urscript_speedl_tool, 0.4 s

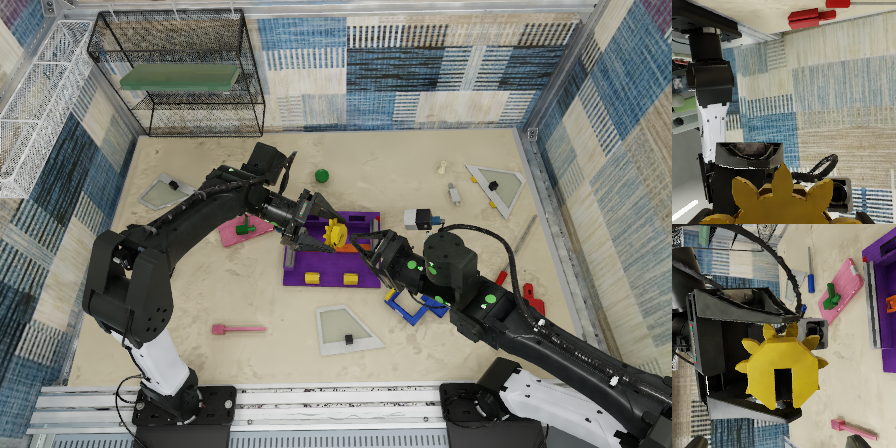R 37 655 336, -76 31 57, 34 94 -5, 61. L -17 679 378, 90 33 -28, 33 -11 94, 60. Camera 898, -2 86 51, 100 2 0

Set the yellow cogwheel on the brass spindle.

speedl(in_tool([-0.001, 0.000, 0.000, 0.00, 0.00, 0.00]), a=5) # right
rq_move(85) # right
speedl(in_tool([0.000, 0.000, 0.000, -0.02, 0.00, 0.00]), a=5) # left
rq_move(204) # left
